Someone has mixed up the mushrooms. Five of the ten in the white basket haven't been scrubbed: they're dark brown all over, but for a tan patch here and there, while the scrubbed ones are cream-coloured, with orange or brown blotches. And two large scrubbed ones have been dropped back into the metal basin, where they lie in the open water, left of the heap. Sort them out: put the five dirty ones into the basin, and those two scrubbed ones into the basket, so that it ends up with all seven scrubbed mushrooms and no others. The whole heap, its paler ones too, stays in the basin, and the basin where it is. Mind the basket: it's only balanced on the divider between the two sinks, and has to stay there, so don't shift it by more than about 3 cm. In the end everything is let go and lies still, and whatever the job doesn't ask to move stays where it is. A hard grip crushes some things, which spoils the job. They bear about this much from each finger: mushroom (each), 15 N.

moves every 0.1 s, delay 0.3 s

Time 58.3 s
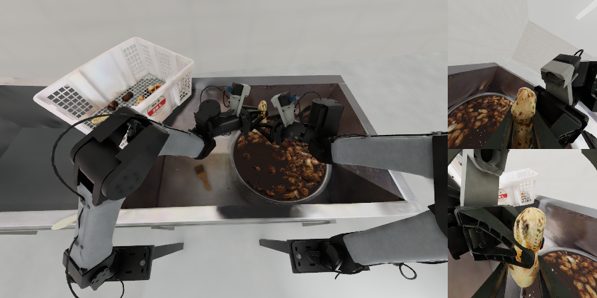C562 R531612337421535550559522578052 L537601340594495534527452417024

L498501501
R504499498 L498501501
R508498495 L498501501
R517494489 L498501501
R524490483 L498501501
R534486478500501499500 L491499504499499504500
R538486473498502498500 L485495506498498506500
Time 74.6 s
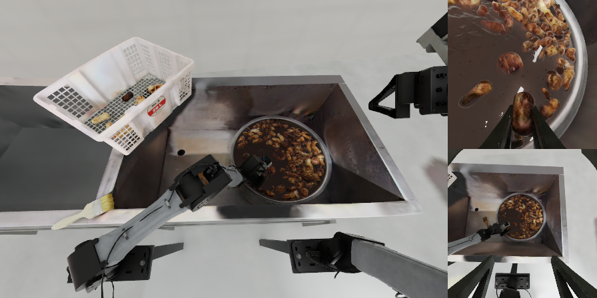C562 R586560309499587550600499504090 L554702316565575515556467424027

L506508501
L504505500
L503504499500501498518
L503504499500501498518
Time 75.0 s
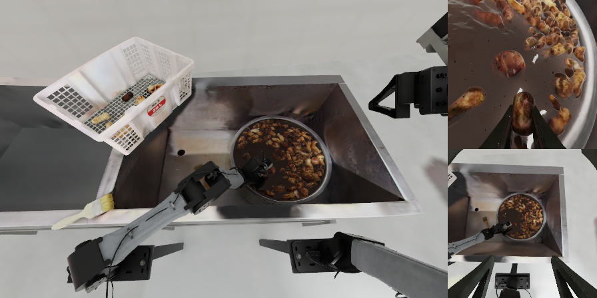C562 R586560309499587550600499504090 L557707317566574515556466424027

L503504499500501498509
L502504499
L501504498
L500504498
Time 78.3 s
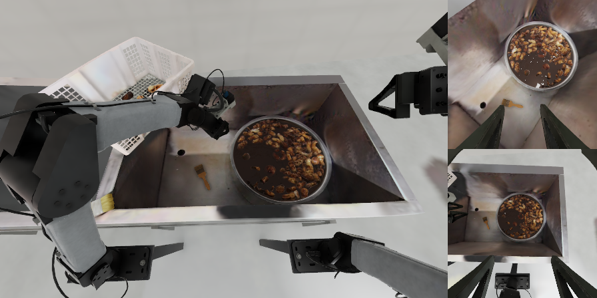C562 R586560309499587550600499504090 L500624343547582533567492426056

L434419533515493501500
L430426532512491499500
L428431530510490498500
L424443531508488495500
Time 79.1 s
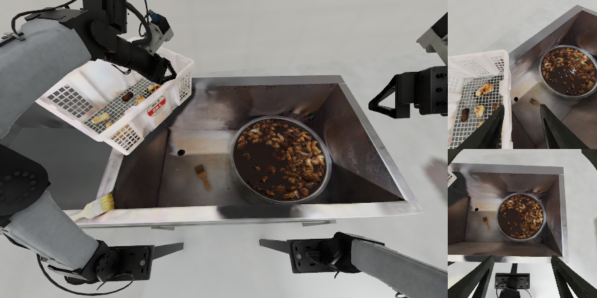C562 R586560309499587550600499504090 L456581366536573558582505443056

L428540526493490495500
L433548522495492498500
L436552519496495501500
L440557517497498506500
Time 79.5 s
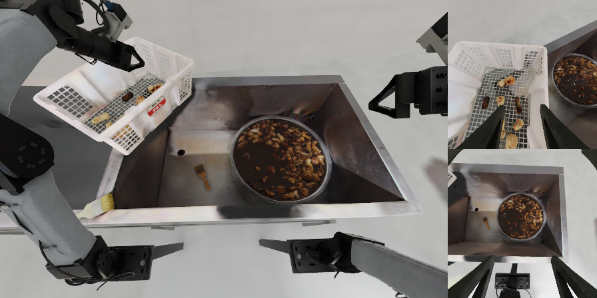C562 R586560309499587550600499504090 L429585378531573561590497457056

L441560517498500509500
L447557514500502510500
L450552512500502511500
L460538507500502510500
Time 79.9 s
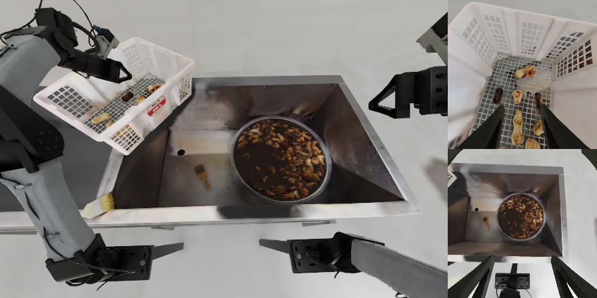C562 R586560309499587550600499504090 L409605385526577559594495465056

L468524506501501509500
L479509503502501507500
L485500502502501505500
L489498500501500504500
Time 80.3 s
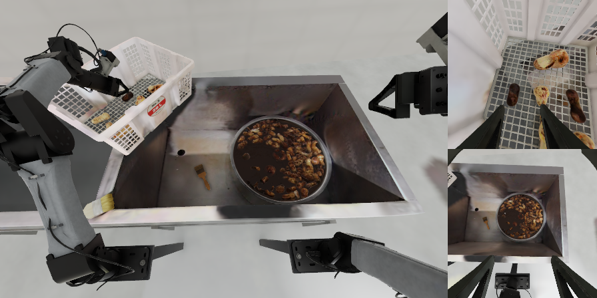C562 R586560309499587550600499504090 L396623388521580557593501464056

L489499499
L489501497
L490501497
L491500497
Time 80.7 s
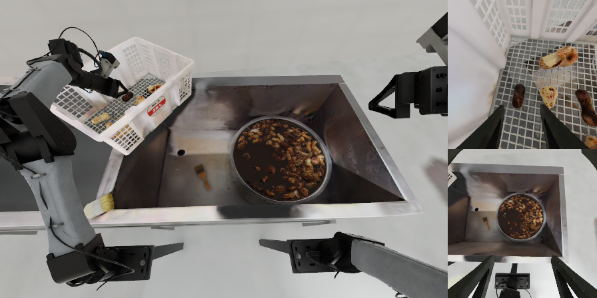C562 R586560309499587550600499504090 L394624390519579558593504463056

L494500498
L497500499
hold
hold
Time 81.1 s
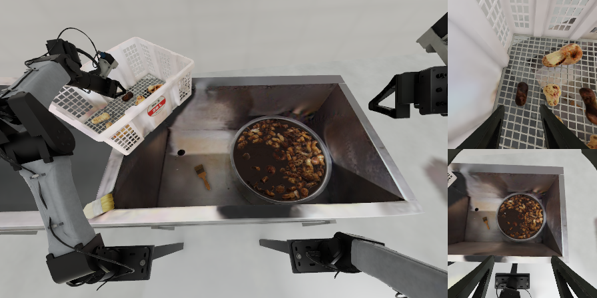C562 R586560309499587550600499504090 L392624389517580558593506464056

hold
L501504501
L501508502
L502519506
L503529509500500499500
L505534510500500498495
L506532510499500498495
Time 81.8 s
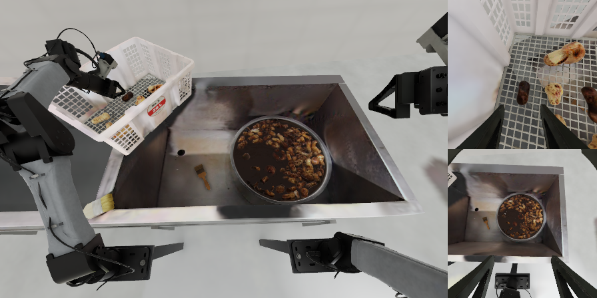C562 R586560309499587550600499504090 L391624389517580558593507464056

L506524509500500499495
L507517510501500499495
L508510509501500499495
L508506508501500499495
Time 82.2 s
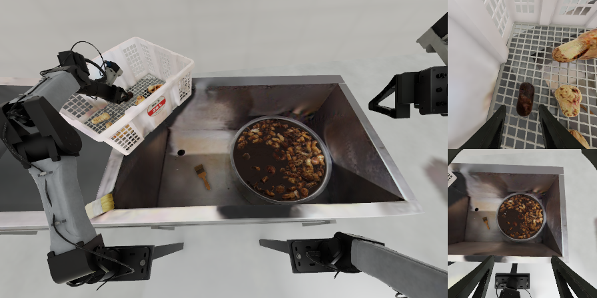C562 R586560309499587550600499504090 L391635392517580558593506464051

L509504506501500499495
L509502505500500499495
L509501504500500499495
L509502503500500499495
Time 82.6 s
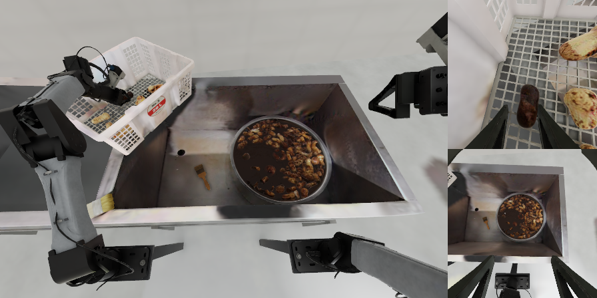C562 R586560309499587550600499504090 L390639393517580558593507464044

L509503502499500498495
L509503502499500498495
L508503502500500498495
L505502501500500499495
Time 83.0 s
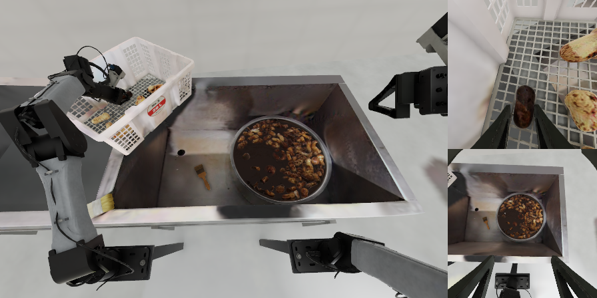C562 R586560309499587550600499504090 L390638394517579559593507464037

L503501500500499499495
L501502499499500499495
L501502498499500499495
L501502499499500500495
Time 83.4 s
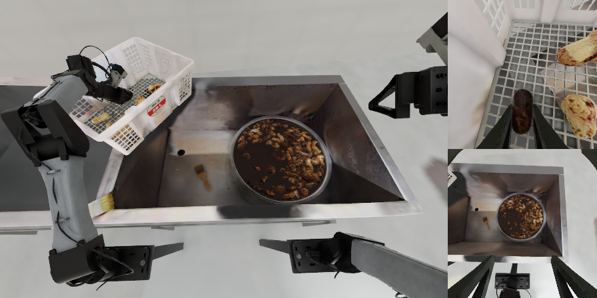C562 R586560309499587550600499504090 L392639395517579559593507464030

L501502499499500500495
L501502499500500500495
L501502499500500500495
L500502499499500500495
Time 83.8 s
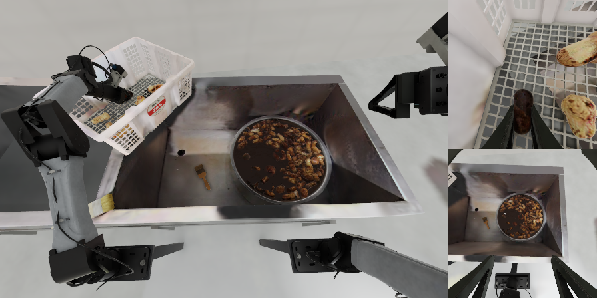C562 R586560309499587550600499504090 L392639395517579559593506464023

L501501498499500500495
L500500499500500500509
hold
hold
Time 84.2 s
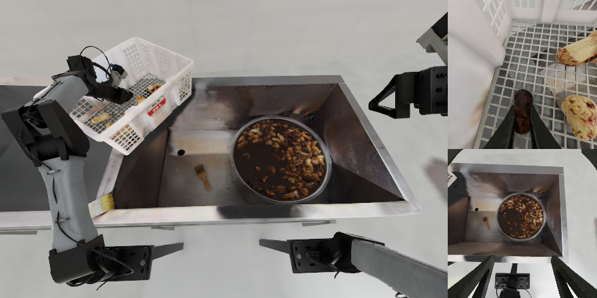C562 R586560309499587550600499504090 L392639395517579559593506464022

L500494497
L499489496
L498475492
L497461489
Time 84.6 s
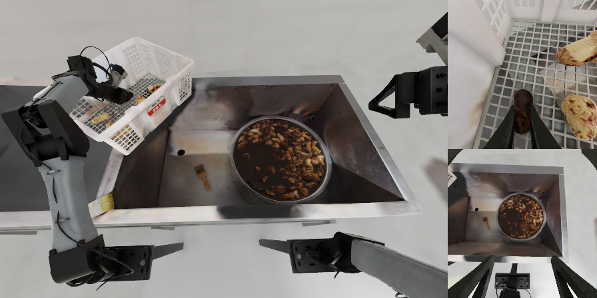C562 R586560309499587550600499504090 L392639395517579559593506464022

L505441486501501500500
L511424487503501500500
L526407487506502501500
L541396487508502501500
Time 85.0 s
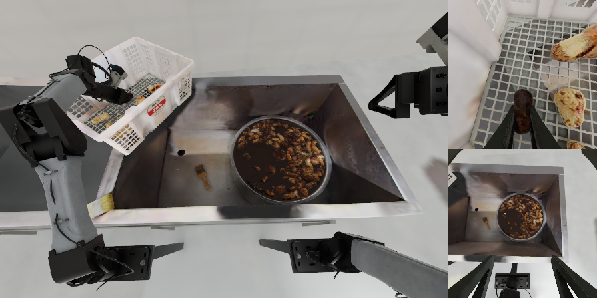C562 R586560309499587550600499504090 L394638391519582554593503464022

L553397483507503501500
L557404481506502501500
L555414478506501501500
L553420476506500501500
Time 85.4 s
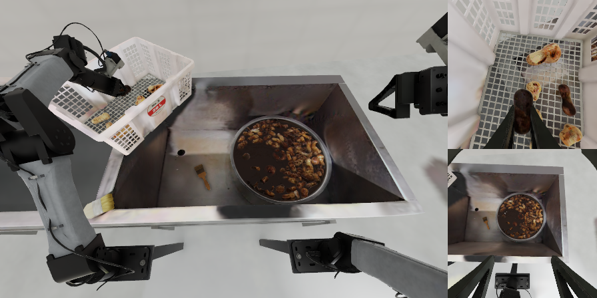C562 R586560309499587550600499504090 L403618384521583552592500461022

L556427472506499500500
L559430470506500500500
L566446466504501499500
L569461464503501498500
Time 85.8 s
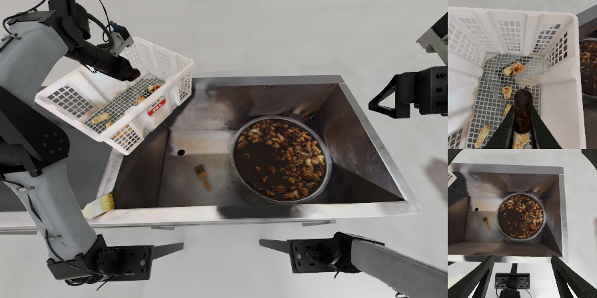C562 R586560309499587550600499504090 L425595377524582552590501457022

L567488463500502498500
L564507465499502498500
L557525467497502498500
L553535469496502499500
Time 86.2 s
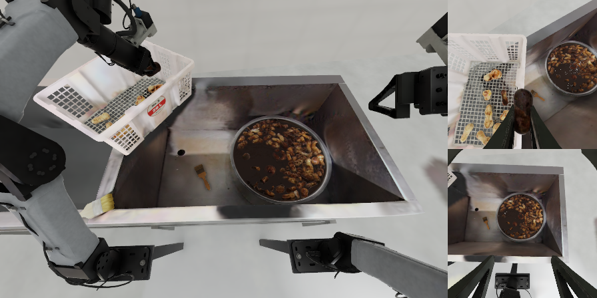C562 R586560309499587550600499504090 L450584366528582550587499451022

L549540473496502498500
L546542476496502498500
L544545478497502497500
L543553480496503497500
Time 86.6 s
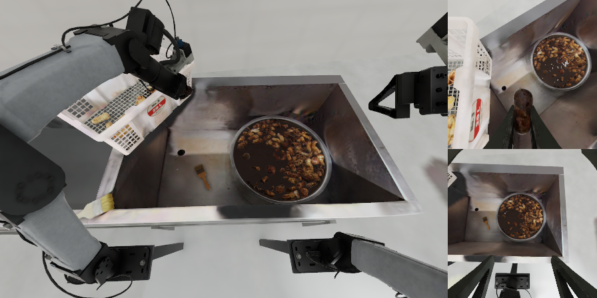C562 R586560309499587550600499504090 L473599355533585541583494445022

L542564479494503497500
L541573478492503498500
L541575476492503497500
L543572476493504496500
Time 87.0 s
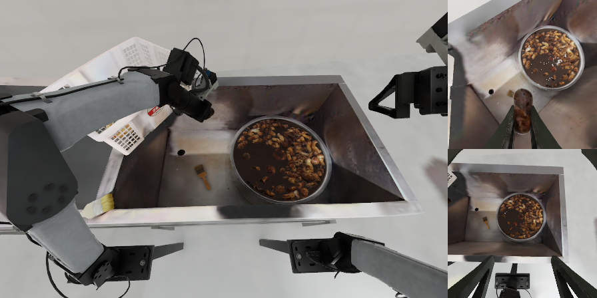C562 R586560309499587550600499504090 L490616347539585536579490440022

L543570476494504495500
L543570475494504495500
L543570475494504495500
L543571475494504495500
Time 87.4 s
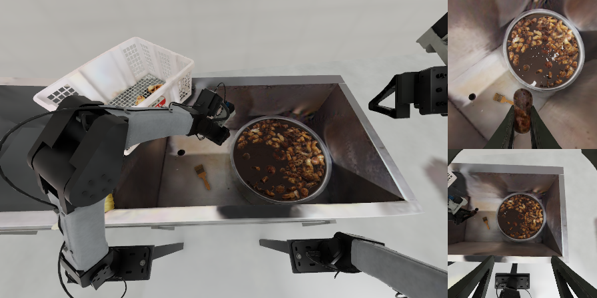C562 R586560309499587550600499504090 L506641339543586529575484436022

L544569477496503494500
L548563483498503493500
L548555489500502492500
L546550492501502492500
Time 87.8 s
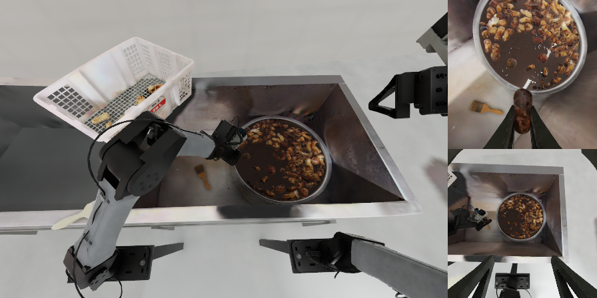C562 R586560309499587550600499504090 L519668328547586521571477433022

L537545496501501493500
L531541499501500494500
L524532506501499495500
L521525510502499496500
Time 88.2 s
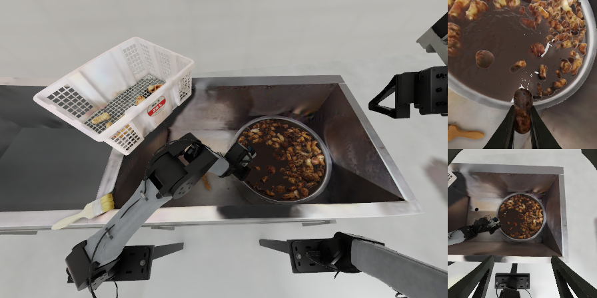C562 R586560309499587550600499504090 L532691321552584517566472431022

L517514513502499496500
L515507512503499496500
L511500510502500497500
L510497509502500498500
